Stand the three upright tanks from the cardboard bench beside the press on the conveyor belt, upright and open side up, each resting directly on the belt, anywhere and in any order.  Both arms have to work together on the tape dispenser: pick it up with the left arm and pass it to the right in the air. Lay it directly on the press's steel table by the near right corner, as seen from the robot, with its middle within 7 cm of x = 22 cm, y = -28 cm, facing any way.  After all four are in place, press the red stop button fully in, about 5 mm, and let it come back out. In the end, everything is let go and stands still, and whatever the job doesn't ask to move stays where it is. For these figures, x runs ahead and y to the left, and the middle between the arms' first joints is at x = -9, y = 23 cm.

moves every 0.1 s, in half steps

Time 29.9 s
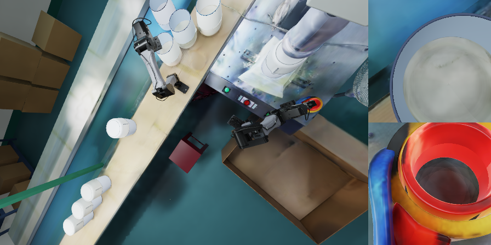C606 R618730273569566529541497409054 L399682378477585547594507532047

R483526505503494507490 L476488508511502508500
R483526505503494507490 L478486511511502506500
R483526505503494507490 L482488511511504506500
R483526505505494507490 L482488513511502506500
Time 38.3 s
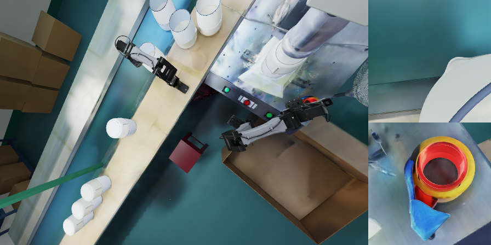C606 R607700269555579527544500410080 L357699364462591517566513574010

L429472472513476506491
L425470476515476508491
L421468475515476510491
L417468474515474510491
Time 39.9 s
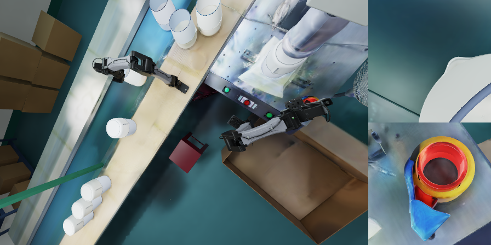C606 R607700269555579527544500410080 L311701336460592495516512598010

L424490467506474515491
L438488472506478515491
L454478482506484515491
L456474487506486515491
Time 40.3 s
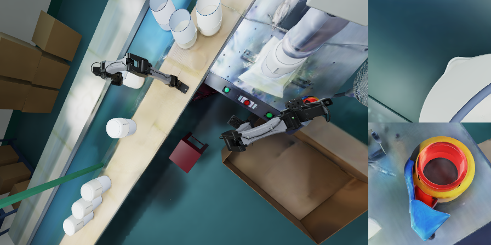C606 R607700269555579527544500410080 L305704332461592492509513599010

L457472489505486517491
L458476487506486515491
L460478485506488515491
L462478486506488515491
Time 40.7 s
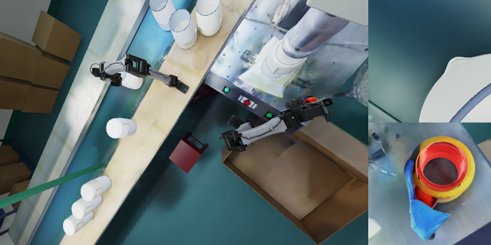C606 R607700269555579527544500410080 L301705330461592491505512599010

L461476488504488515491
L461474490504488515491
L461472490504490515491
L469472491506490515491
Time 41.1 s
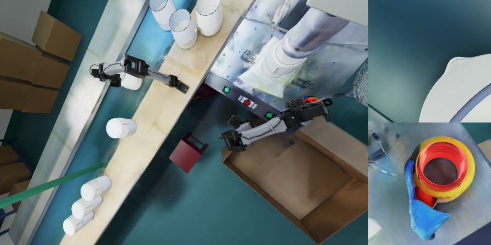C606 R607700269555579527544500410080 L299706329461591489503513599010

L477470492506492515491
L479472495504492513491
L478472496504494513491
L480472499504494513491
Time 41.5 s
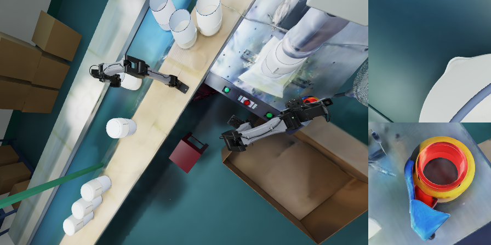C606 R607700269555579527544500410080 L298706329461591489502513599010

L480472499504494513491
L482472499504494513491
L484478497504496511491
L490484498503498509491
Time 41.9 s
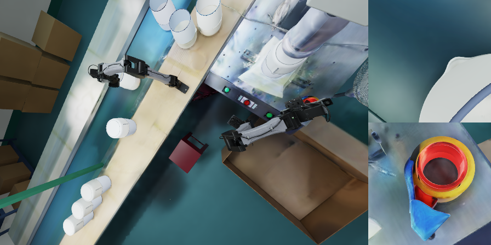C606 R607700269555579527544500410080 L296704328458590489499512599010

L496490499
L499492504
L501494504
L501494504
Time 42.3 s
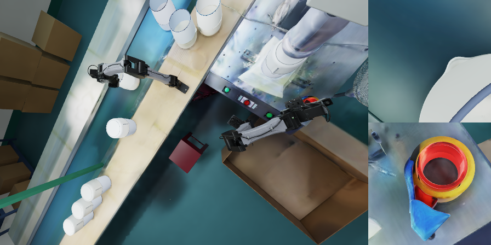C606 R607700269555579527544500410080 L295703328456589489498511599010

L503494505
L503496505
L503496505
L503496505
L504496503
L504496503
L504496503
L504496503
L504496501
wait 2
L502504502
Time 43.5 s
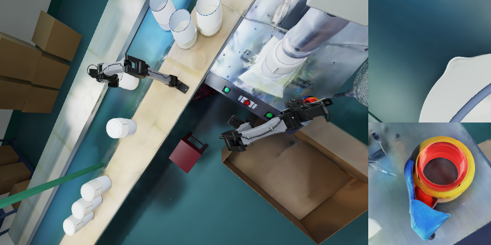C606 R607700269555579527544500410080 L295702328455589490499511599010

L502506500
L502506500
L504520499
L504532499498498498491
L502530498
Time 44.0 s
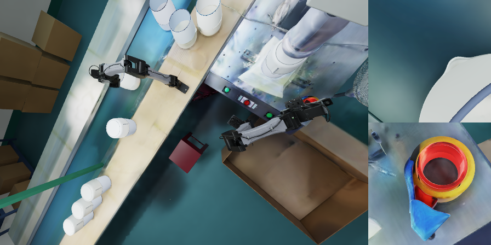C606 R607700269555579527544500410080 L297706328457590490499511599010

L498518500
L492506497
L492508497
L495510495
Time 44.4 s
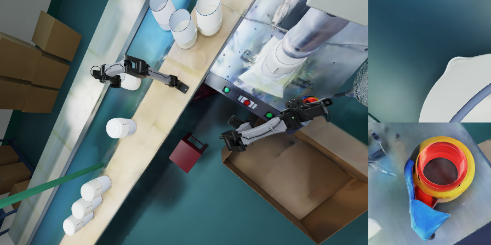C606 R607700269555579527544500410080 L297707328457590490499511599010

L494512497
L494514497
L494518497
L495518495
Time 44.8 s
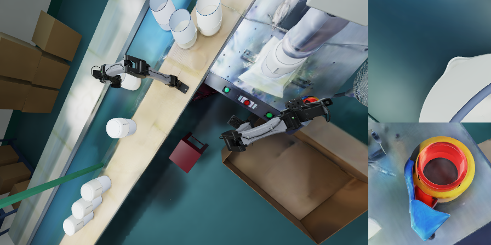C606 R607700269555579527544500410080 L297707328456589490499511599010

L495518495
L493516495498498498537
L492516497498498498537
L497518495499498496525
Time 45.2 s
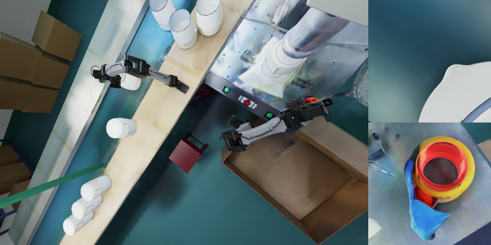C606 R607700269555579527544500410080 L295706328453588491498510600045

L503522492497498491500
L507524493497498491500
L507524495497498491500
L518502499497498491500
L530478501497498491500
L546448503497498495500
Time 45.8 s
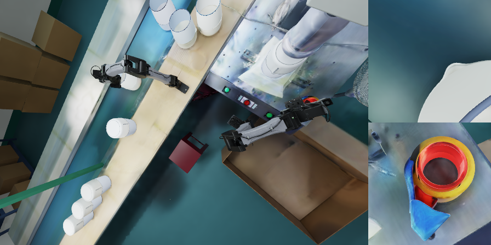C606 R607700269555579527544500410080 L296706328455589491498509600045

L558416505498500502500
L571380510496502512500
L577360514497502520500
L559398512496502514500
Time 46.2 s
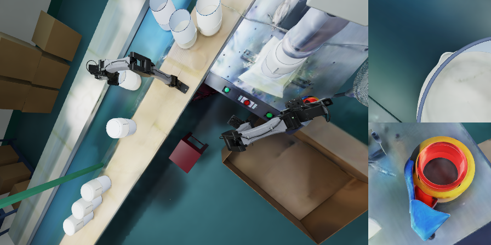C606 R607700269555579527544500410080 L305689330447584492498508600045

L538448506
L520496499495498495500
L515516496494498489500
L512516498493498491500
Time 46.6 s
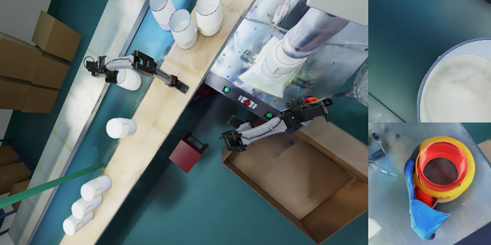C606 R607700269555579527544500410080 L307683331444583492498508600045

L511516498495498491500
L506512499495498493500
L504510499497500495500
L500508498
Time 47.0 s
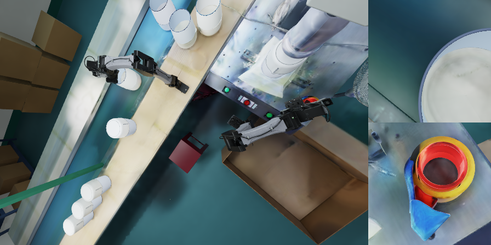C606 R607700269555579527544500410080 L308684330446584490498510599045

L498506498
L498506500
L498506500
L498504500
hold
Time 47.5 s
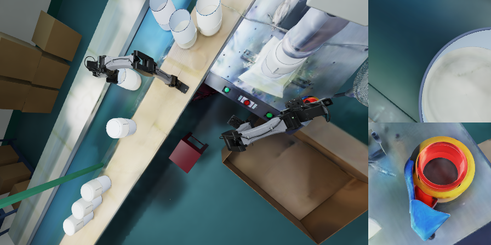C606 R607700269555579527544500410080 L308685330447584490497510599045

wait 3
L501500506
L504500527500508500500
L509498558500516500500
L519496594500526500500
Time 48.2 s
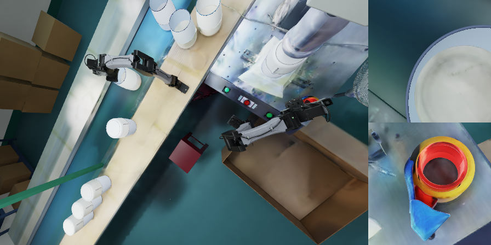C606 R607700269555579527544500410080 L308685336446584492502510599045

L533494623500534500500
L550492644500542500500
L572490657500548502500
L595482665501554504500
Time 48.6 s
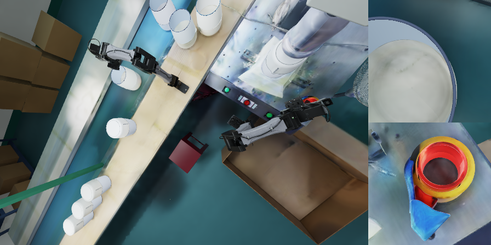C606 R607700269555579527544500410080 L315687362448585505527511596045

L617474669503558507500
L635468666505562507500
L652472660505564507500
L670478649503568505500
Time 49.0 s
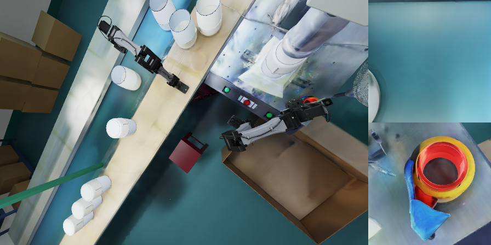C606 R607700269555579527544500410080 L338684392452584525559510580045

L683480631503568505500
L691480610506568503500
L697482585506566503500
L697482562506566503500
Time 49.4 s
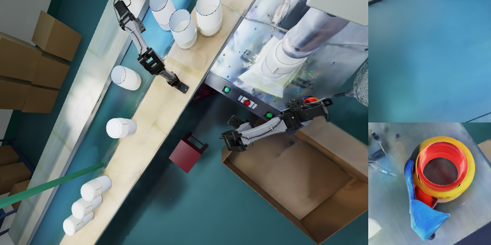C606 R607700269555579527544500410080 L370683413464583542585511551045

L692484543506564503500
L680486525506560501500
L667488509506556501500
L649488496504550499500
